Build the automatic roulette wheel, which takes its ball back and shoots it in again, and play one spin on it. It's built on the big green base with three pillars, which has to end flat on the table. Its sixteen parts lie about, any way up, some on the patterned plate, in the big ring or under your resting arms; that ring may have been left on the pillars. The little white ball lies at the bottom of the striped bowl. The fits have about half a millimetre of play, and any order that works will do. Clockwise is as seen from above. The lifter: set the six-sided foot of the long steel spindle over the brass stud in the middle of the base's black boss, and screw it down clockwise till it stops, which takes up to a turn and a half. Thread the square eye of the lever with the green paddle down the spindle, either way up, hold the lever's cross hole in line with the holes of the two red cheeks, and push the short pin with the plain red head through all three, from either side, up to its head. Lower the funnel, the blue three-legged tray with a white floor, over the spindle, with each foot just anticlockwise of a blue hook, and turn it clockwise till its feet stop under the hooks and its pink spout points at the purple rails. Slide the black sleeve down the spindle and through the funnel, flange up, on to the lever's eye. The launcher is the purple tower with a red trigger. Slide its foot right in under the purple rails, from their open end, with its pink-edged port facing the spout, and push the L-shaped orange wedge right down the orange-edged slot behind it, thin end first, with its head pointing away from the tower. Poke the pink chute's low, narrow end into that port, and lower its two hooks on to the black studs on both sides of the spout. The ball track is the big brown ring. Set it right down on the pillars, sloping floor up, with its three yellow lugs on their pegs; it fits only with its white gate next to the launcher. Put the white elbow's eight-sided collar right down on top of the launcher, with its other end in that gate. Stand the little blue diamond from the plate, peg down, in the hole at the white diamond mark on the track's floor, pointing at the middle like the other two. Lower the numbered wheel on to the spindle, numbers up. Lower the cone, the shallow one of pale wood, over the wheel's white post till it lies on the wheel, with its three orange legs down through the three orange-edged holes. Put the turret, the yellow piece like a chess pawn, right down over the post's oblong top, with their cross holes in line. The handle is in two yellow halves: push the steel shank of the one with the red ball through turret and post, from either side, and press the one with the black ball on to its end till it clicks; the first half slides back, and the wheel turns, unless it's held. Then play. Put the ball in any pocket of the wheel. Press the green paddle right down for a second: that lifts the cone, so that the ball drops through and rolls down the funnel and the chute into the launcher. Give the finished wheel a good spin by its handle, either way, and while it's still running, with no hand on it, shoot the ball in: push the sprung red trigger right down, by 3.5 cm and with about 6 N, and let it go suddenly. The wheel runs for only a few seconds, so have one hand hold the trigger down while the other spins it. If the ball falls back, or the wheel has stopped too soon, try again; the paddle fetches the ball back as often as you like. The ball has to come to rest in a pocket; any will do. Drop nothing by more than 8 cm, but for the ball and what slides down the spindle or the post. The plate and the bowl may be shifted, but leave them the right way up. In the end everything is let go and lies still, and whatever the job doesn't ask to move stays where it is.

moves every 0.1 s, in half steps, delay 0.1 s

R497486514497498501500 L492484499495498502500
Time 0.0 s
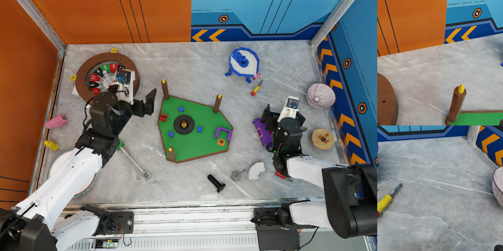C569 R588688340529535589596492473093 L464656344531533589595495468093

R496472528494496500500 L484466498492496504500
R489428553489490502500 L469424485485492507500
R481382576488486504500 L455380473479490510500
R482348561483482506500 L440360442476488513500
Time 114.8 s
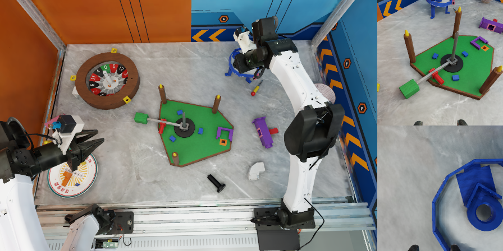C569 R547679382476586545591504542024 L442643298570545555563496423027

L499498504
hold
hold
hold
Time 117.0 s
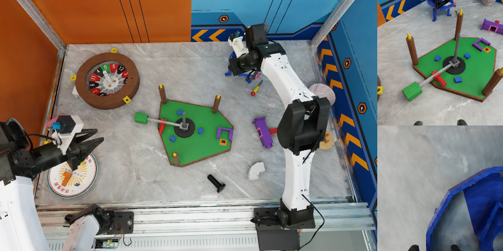C569 R545690386475587544591504542024 L442643299570544556564498423027

R491496501
R493496502
R496496501
hold
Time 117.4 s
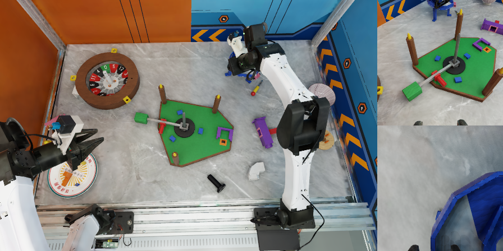C569 R544690387475586544590504543024 L442643299570544556564498423027

R500498500500500500476
R500498500500500500476
R500498500500500500492
hold
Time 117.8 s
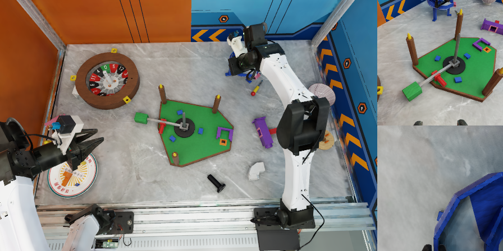C569 R544690387475586544590504543004 L442643299570544556564498423027

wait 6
R501492498
R501486498
R499464497
R498446495
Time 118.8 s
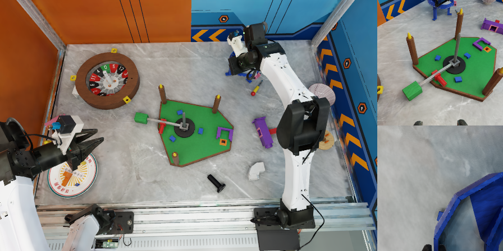C569 R544689387475586544590504543004 L442643299570545556564498423027

R484424479500494500497
R469418461496490499497
R453408432494486498497
R440390414496482499497
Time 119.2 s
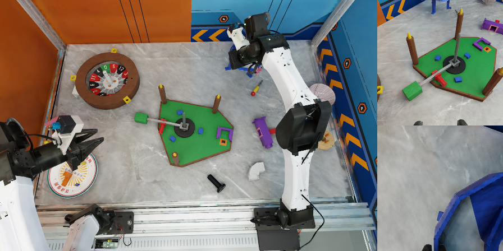C569 R541678386474585545590504544004 L442643299570545556564498423026

R440378397496478499497
R463386421502484501497
R470370419506484500497
R467374405506480500497
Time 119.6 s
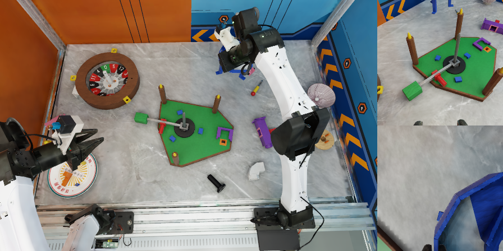C569 R530668375471587539585505553004 L442643299570545556564498423027

R458376387504474499497
R453392383503472499497
R453406389504470501497
R461422403504472501497
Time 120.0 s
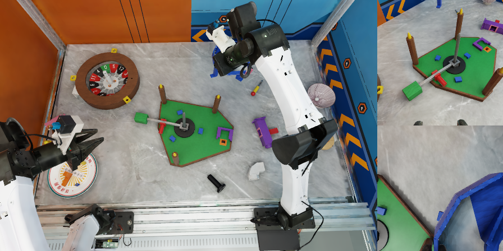C569 R522654361467587536579505562004 L442643299570545556564498423027

R482444427502480501497
R482454427501478498497
R478456422502476501497
R470448408504470501497
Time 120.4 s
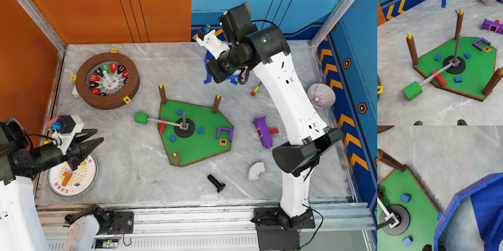C569 R517649351464588531572505569004 L442643299570545556564498423027

R476448419505474504497
R481450417503474503497
R484462415502474501497
R481470406499472497497
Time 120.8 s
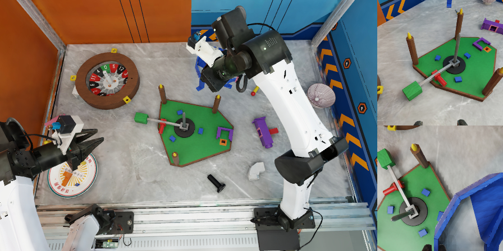C569 R511642341459587529563504578004 L442643299570545556564498423026

R485476420498476499497
R488472417500474500497
R494472413500472500497
R491470401500468500497
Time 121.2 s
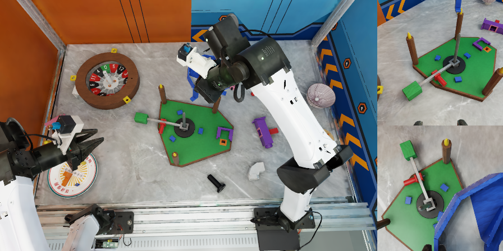C569 R506640330457587523553504585004 L442643299570545556564498423027

R492472418499474502497
R487488419499468502497
R485508420500462500497
R486516429500466500497
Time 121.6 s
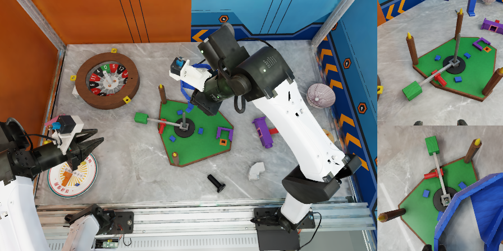C569 R503638319454587516541504591004 L442643299570545556564498423027

R474530450502464505497
R470542476505466508497
R471554492505468508497
R471554498507472509497
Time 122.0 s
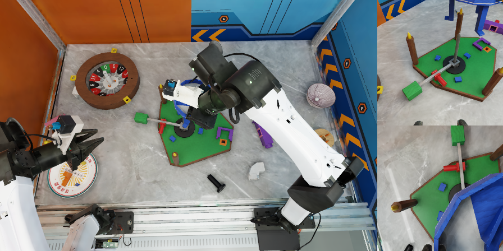C569 R500646312455589507527506596004 L442643299570545556564498423027

R473546499507476511497
R477538498507478511497
R482528498507482511497
R487516495505486510497
